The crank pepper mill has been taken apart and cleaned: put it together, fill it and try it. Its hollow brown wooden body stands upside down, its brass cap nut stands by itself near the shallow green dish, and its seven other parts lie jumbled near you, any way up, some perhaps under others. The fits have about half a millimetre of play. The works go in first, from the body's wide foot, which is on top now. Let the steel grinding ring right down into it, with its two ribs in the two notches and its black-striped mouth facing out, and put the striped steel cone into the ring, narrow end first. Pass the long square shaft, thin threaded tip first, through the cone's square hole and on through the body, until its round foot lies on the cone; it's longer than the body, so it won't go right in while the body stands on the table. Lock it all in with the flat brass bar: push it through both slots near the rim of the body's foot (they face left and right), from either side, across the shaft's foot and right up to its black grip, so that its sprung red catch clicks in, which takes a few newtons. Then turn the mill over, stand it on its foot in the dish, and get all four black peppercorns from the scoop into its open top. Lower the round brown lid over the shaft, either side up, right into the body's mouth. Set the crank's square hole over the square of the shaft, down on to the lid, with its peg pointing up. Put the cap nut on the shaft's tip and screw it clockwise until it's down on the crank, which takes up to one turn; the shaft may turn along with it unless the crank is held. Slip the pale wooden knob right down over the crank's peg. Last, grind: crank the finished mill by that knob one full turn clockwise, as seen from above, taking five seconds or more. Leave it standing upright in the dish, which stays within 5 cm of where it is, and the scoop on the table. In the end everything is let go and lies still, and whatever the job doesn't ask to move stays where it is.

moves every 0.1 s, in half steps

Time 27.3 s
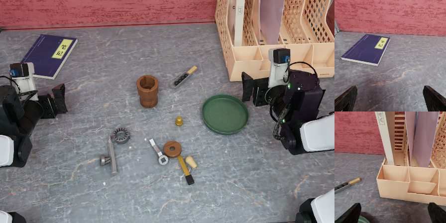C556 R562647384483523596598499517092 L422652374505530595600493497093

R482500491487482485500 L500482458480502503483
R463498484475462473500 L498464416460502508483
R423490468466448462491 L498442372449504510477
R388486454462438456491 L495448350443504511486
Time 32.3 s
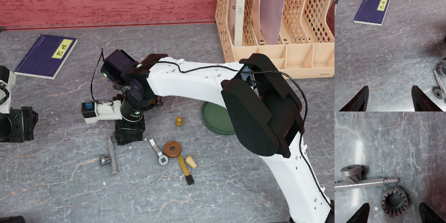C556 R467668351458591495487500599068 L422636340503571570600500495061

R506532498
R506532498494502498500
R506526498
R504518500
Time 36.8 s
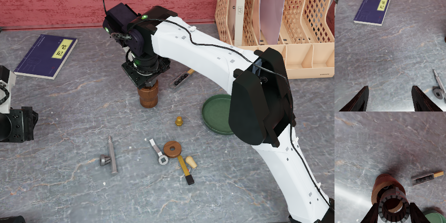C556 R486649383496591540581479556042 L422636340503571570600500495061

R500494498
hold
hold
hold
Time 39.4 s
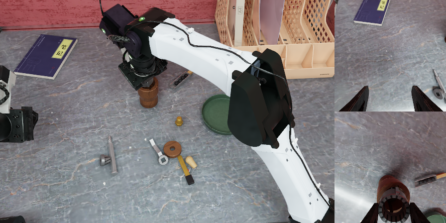C556 R484650383494591541581480556042 L422636340503571570600500495061

R504516500
R504514498
R504508500
R504506500
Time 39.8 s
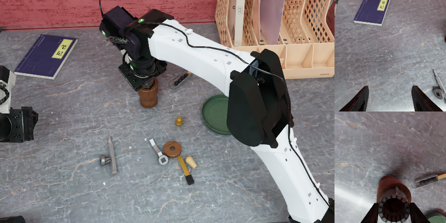C556 R484651383495591541581480556042 L422636340503571570600500495061

R504506498
R504506498
R504506498
R504504498
R504504498
R504504498
R502506498
R502504496
R502504496
R502504498
R502490498
R500476500500500500490
R504476504500502500490
R510478506502504502490
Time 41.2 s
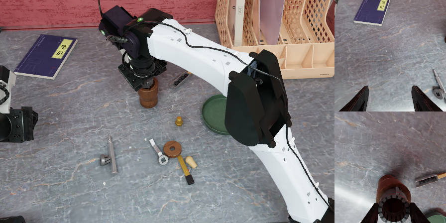C556 R484651383496591540580479556042 L422636340503571570600500495061

R514478507502506502490
R510478504502506502490
R510478504502506502490
R510478504
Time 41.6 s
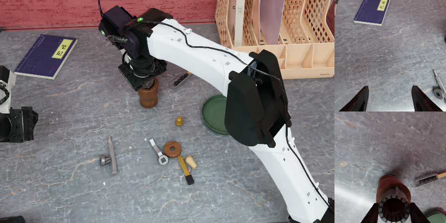C556 R484651383496592540581480555042 L422636340503571570600500495061

R510478504
R510478504
R510478504
R510478504
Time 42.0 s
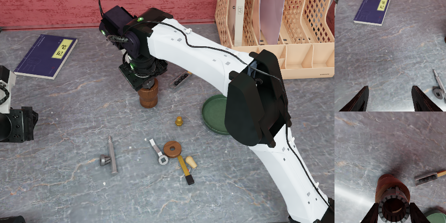C556 R485651382498592539581479554042 L422636340503571570600500495061

R506478506
R492476508506500506490
R484476505508498508490
R484480505508498508490
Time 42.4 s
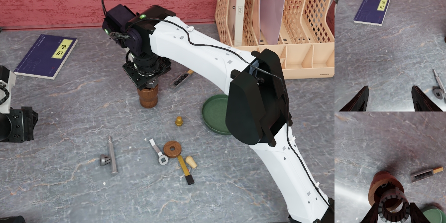C556 R487650383499592539582478553042 L422636340503571570600500495061

R486484503506498508490
R490484504506498506490
R494486500
R498488498
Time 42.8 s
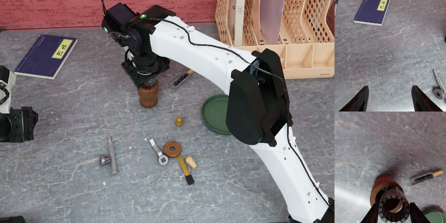C556 R486649384497591541582479553042 L422636340503571570600500495061

R500490498
R500494498
hold
R500504498
